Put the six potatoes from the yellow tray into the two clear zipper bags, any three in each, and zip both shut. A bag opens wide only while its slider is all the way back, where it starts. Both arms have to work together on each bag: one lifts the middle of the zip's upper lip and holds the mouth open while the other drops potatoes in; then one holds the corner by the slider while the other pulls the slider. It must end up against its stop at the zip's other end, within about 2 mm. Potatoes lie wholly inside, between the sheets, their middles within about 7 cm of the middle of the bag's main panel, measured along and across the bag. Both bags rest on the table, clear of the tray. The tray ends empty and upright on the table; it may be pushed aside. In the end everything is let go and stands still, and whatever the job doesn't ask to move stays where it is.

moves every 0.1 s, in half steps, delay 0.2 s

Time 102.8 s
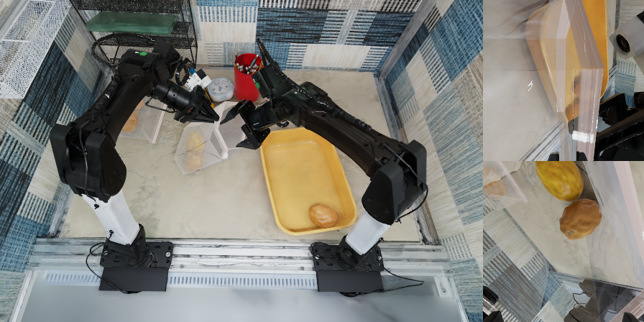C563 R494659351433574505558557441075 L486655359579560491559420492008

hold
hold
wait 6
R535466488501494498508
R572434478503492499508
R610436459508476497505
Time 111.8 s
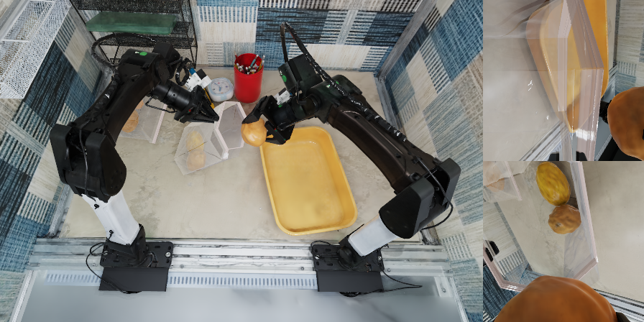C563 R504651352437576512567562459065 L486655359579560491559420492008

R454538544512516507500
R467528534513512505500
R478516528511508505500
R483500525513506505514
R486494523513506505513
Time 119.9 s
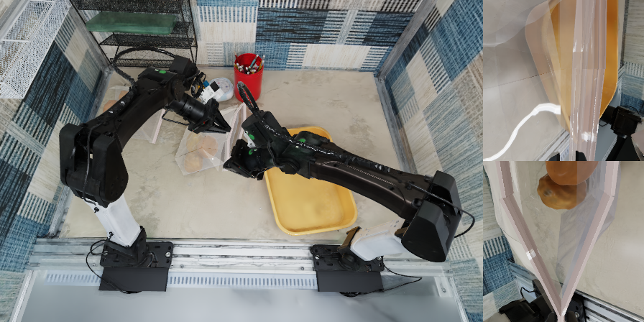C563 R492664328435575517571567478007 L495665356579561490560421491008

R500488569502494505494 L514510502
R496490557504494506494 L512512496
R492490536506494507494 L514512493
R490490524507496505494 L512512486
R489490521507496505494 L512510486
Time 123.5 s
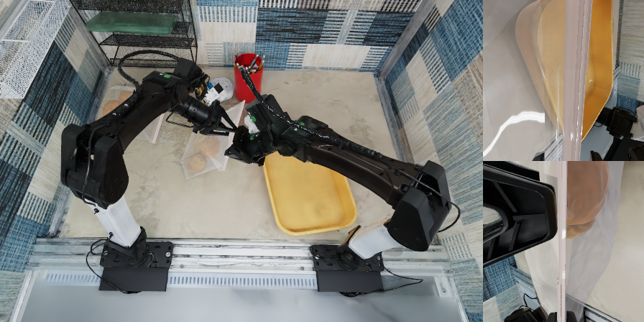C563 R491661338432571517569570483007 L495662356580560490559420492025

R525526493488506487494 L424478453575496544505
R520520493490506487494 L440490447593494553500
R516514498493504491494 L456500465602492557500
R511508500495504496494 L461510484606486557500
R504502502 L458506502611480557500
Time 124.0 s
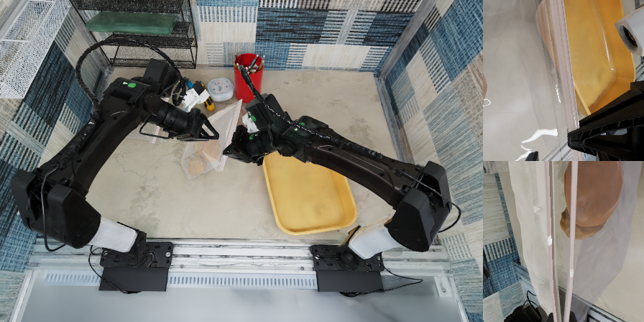C563 R492663337434573516571568482007 L484654340569572510570438465033

L457496510614476554500
L455480514616472550500
L455470516617468546500
L455466516618464544500
L453460515620460541500
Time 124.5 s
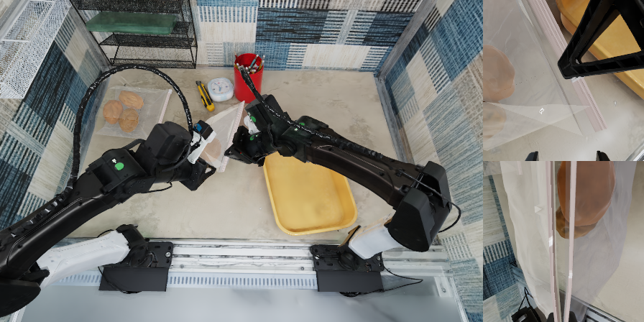C563 R492663337434574516571568480007 L482658325550572548576491435033

L465462518619456536500
L475464513621458531500
L497472523614458523500
L515480532602460516500
L529480540586462505500
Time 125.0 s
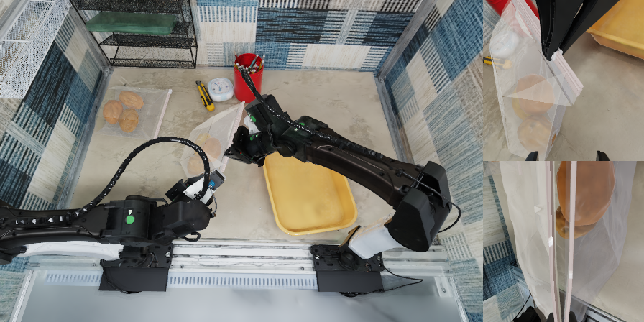C563 R492663337434574516571568480007 L483661317536544582567549444033

L539474538572468493500
L527454529553472481500
L513458525540474482500
L495462522531474483500
L483460519523474481500
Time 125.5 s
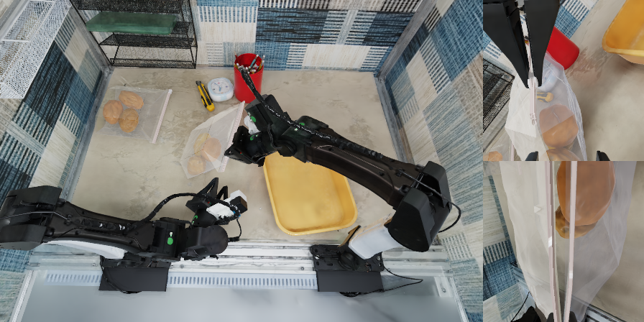C563 R492663337434574516571568480007 L491665320530519594562571466033

L475454518515476478500
L470456516509476478500
L468468515505478483500
L466478514505478487500
L466480514505478489500
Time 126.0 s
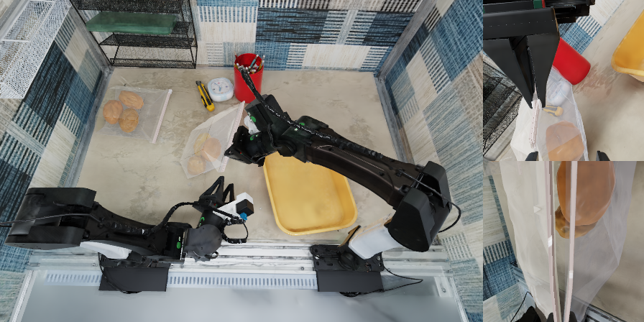C563 R492663337434574516571568480007 L494662320529509595564572474033

L469484513502480490500
L476490512501484492500
L484494508500488494500
L491496505500494496500
hold
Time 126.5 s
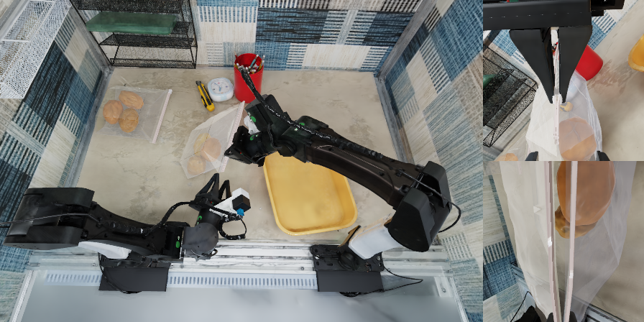C563 R492663337434573516571568480007 L490660321522506597569570480033

hold
hold
hold
hold
hold
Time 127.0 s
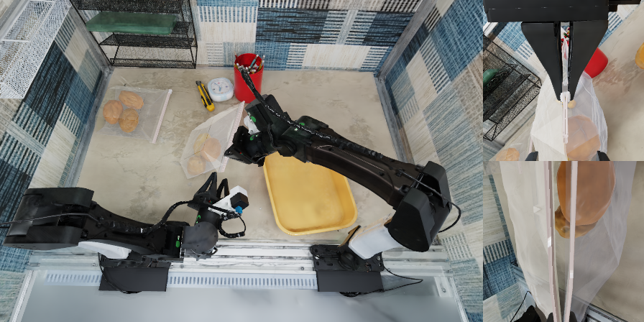C563 R492663337434573515571568480007 L489659322520506598570569481033

L504500500
L504500500
L504500500
L504498500
L508498534
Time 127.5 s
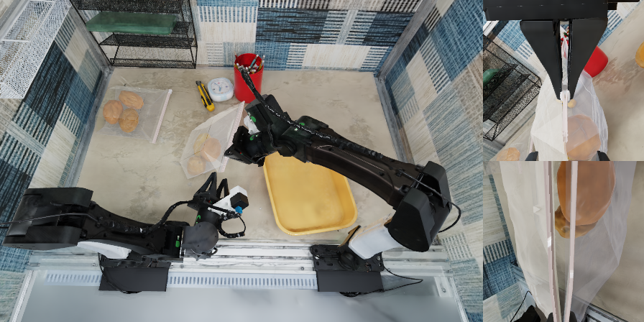C563 R492663337434573515571568480007 L489660322520506598570569482033

L513498568
L516498576
L527496561503508499500
L530494527503512497500
L524494510503512497500
L517494501503510499467
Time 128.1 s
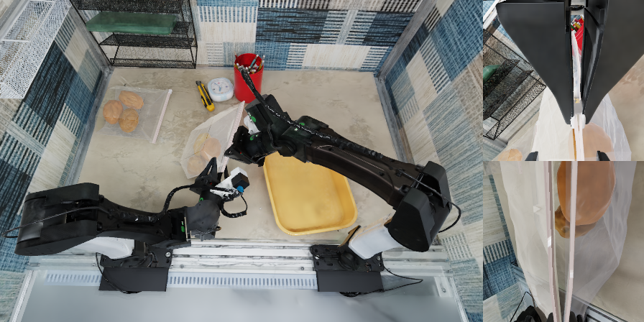C563 R493663338434573516570568480007 L489661334516507598570570484033

L513494499501506498467
L506494500501502498487
R502504496 L504496500
R503504497 L504496500
R503504497 L504496500
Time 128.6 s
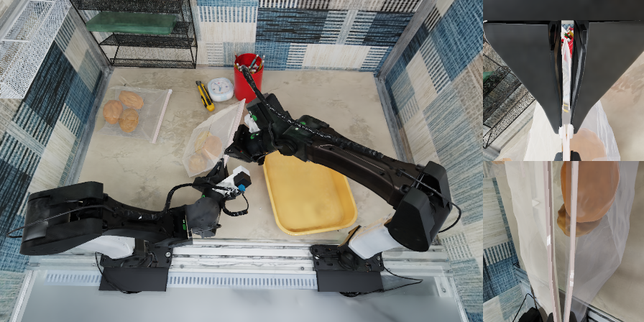C563 R492662338433573516570569480007 L490660334519507598571568481002

R502504496 L504496500
R503504497 L504496500
R503506497 L504498500
R503506497 L504498500
R501506498
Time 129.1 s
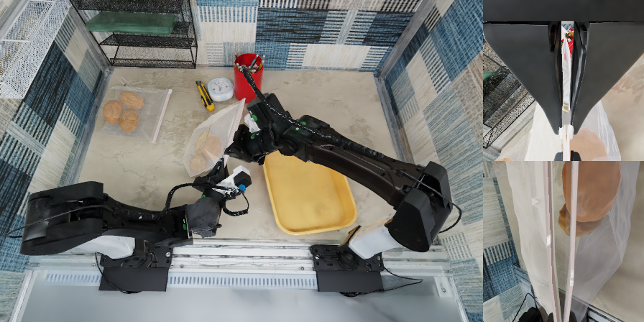C563 R492662338433572517570569481007 L490660334519506598571568482002

R501506498
R501506498
R501506498
R501506498
R501506498
R501506498
R501506498
R501506498
R507506529
R513504557
R517504570
R521508585
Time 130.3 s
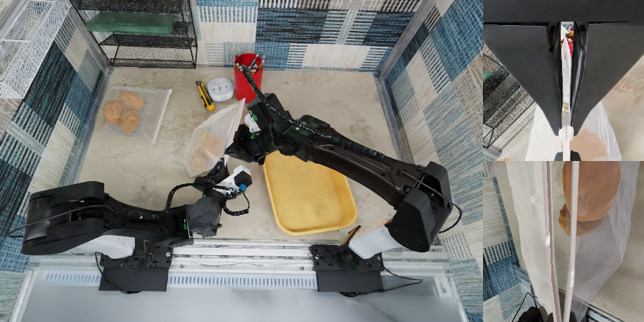C563 R492661339433573516570569481007 L490659335518506598571569483002

R525508592 L502502496
R523508585 L502502496
R524508588 L502502496
R524508590 L502504496
R523510585 L502504496
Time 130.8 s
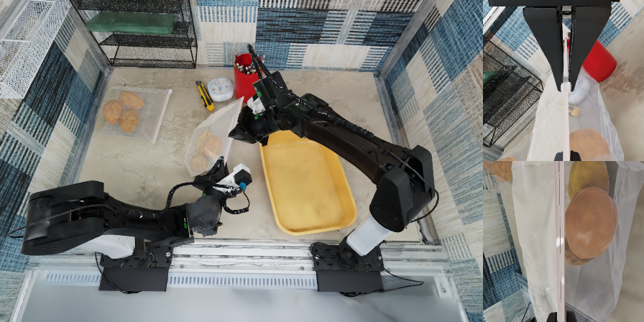C563 R495661354433572515570569481007 L490659335518506598571569483002

R525510591 L502504496
R525510591 L502504496
R524510588 L502504496
R523510581 L502504496
R521510569 L501504498
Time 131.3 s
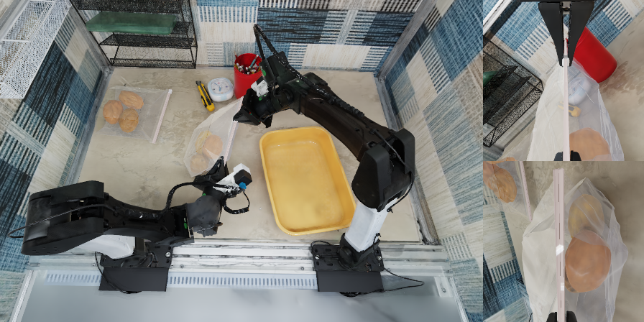C563 R498661369433573514570569481007 L490659335517506598571569483002

R520510562 L501504498
R518510555 L501504498
R517510544
R514510538
R513510538
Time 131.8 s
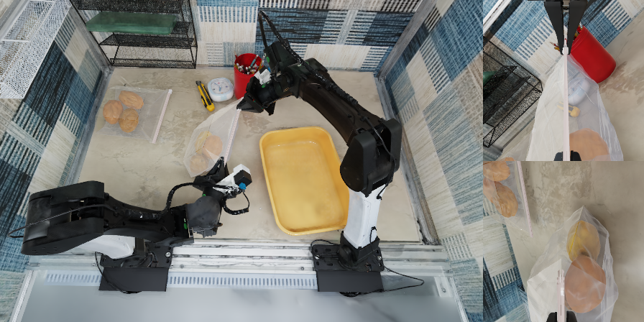C563 R500662378433573514570568481007 L490659335518506598571568483002

R512508539
R514508540
R514508540
R513508538
R513508531
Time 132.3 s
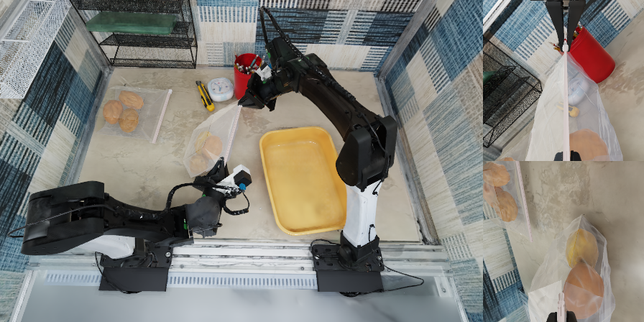C563 R501662381433573513571568481007 L490659335518506598571568483002

R511508526
R510508524
R510508524
R510508524
R509506521
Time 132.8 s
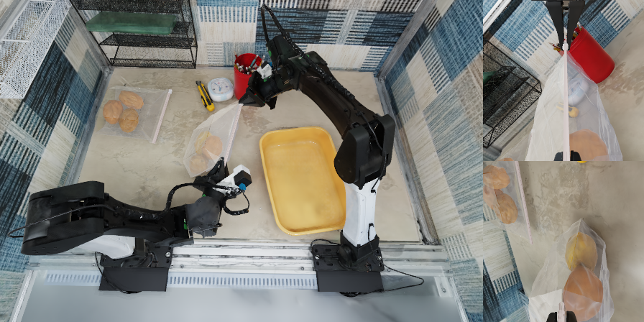C563 R501662382433573513571568480007 L490660335519506598571568482002

R506504518
R502502512
R499502508
R500500506
R500500506
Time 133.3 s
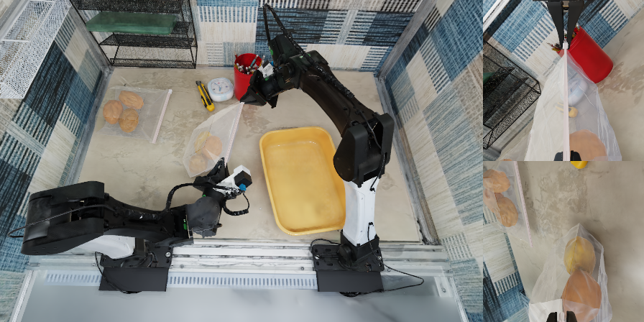C563 R502663384433573513570568480007 L491660335519506598571568482002

R500500506
R500500506
R501500507
R501500507
R501500507
R500500504
R500500504
R500500504
R504500512
R504500517
R504498521
R507498525
R511498522
R514498519 L504498495
R517498518503504499494 L504498495
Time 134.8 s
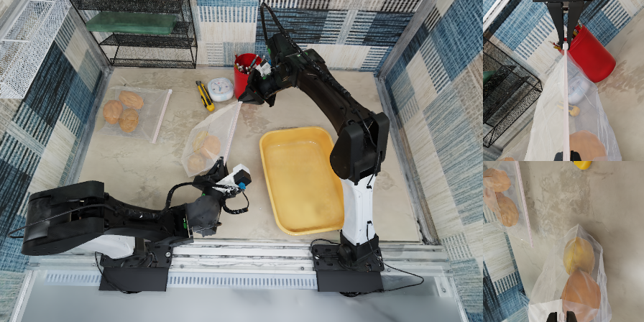C563 R501663385432573512570568481007 L490660335518506598571569483002

R517496518503504499494 L504498495
R517498518503504499494 L504498495
R517498516504504500494 L504500495
R517498516504506500494 L502500494
R517498516504506500494 L502500494
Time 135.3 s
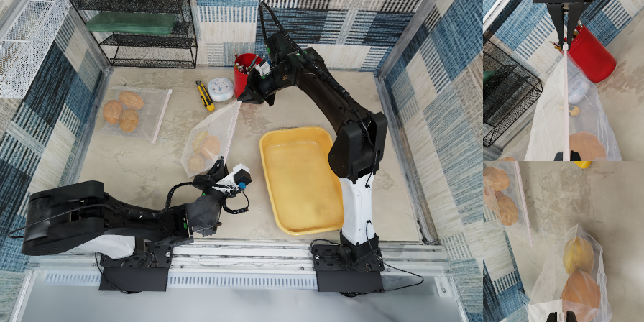C563 R500663385433573511571568481007 L490660336518506598571568483002

R515498515504506500494 L502500496
R515498515504504500494 L502500496
R515498515504504500494 L502500496
R515498515504506500494 L502500496
R515500515504504500494 L502500496
R515498515504504500494 L502500496
R515498515504504500494 L502500496
R515498515504504500494 L502500496
R514498514504504500524 L502500496
R514498514504506500524 L502500496
R512496513504504500518
R486496477494494504500 L491500507500496496499
R461492454491486507500 L488500508500494496499
R457492452491484507500 L489500506500494496499
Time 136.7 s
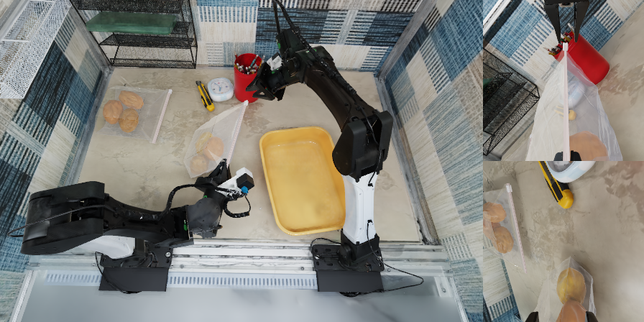C563 R509664395438575523571566478030 L492660334522507597568571480002

R492468456491488507500 L490500504500496496499
R533444466491492505500 L490500504500496496499
R565422475496496505500 L484526507498496504499
R577396480 L478550506497498514499
R561412484505498504500 L476574505495500524499
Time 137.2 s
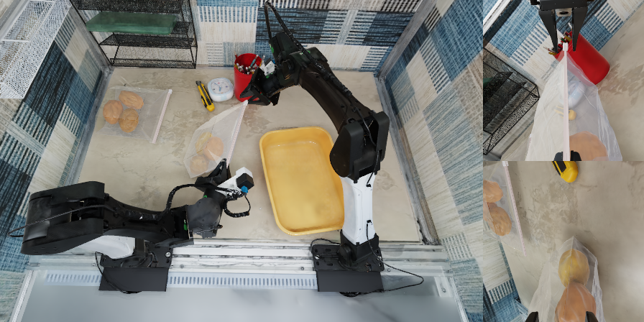C563 R507663388436575514572566478030 L492660334521506598569570480002

R536430480505496504500 L477586503494500530499
R515450478505496504500 L480588502494502534499
R504462480505496504500 L481586503493504538499
R504462484505496504500 L486574503494504536499
R503464486507496505500 L488570502495506539499
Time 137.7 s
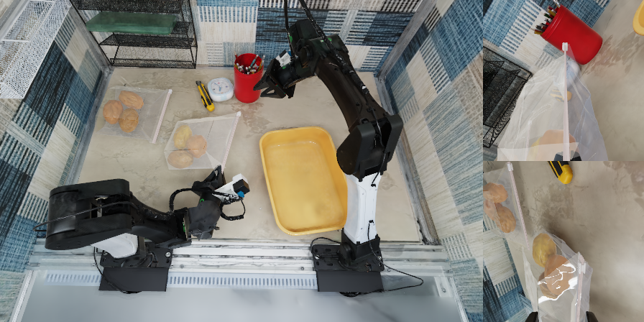C563 R514656388436575515571566476030 L487676335519514597555580477002

R505468489506496502500 L491570501494506541499
R502474494506498502500 L489572500494508545499
R503488499 L493548501495506533499
R503496503 L494526500499504519499
R502500505 L496512498500502511499
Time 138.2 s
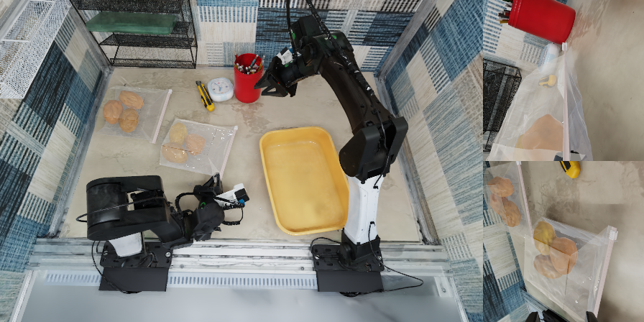C563 R515652386434574515571568480030 L487689336518523596534590472002

R502500505 L494512498499502508499
R500500504 L496510498499502508499
R500502504 L494510498499502508499
R501504503 L496510498499502508499
R501504503 L496510498500500506499
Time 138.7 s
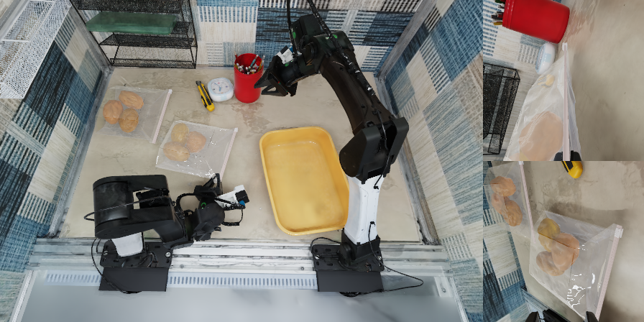C563 R514651386434573515571568480030 L487689336518523596532591472002

R499506502 L496508498
R499506502 L496508498
R499506502 L496506498
R499506502 L496506498
R499506502 L496506498
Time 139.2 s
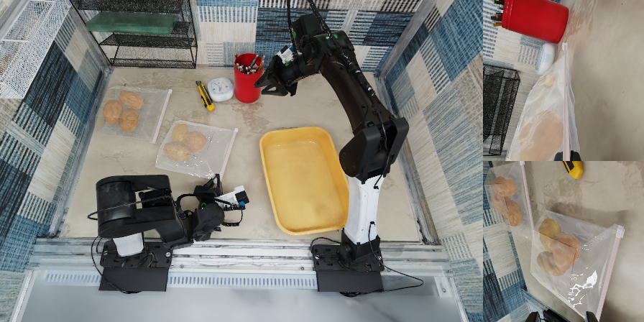C563 R514651386434573515571568480030 L487689336518523596531591472002

R499506502 L496506498
R501506503 L496506498
R501506503 L496506498
R499504502 L496506498
R499504502 L496504498
R499504502 L496504498
R501504503
R499504502
R499504502
R499504502
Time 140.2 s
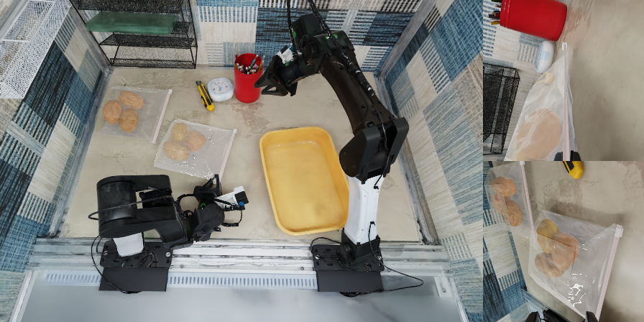C563 R514651386434573515571568480030 L486690336517524596530591472002

R501504503
R499504502
hold
hold
hold
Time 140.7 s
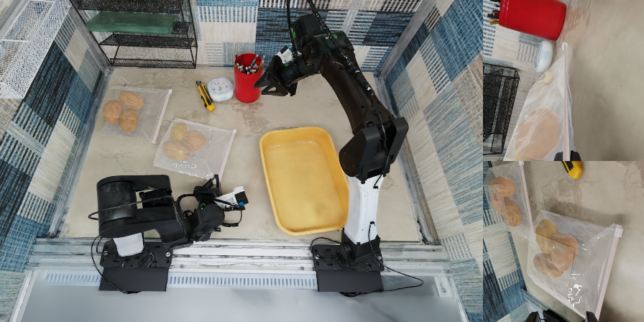C563 R514651386434574515571568480030 L486690336517524596529591472002

hold
L502498501501502498534
L502498501501502498534
L506496500500502496522
L510488502501500492500
L511486505501500492500
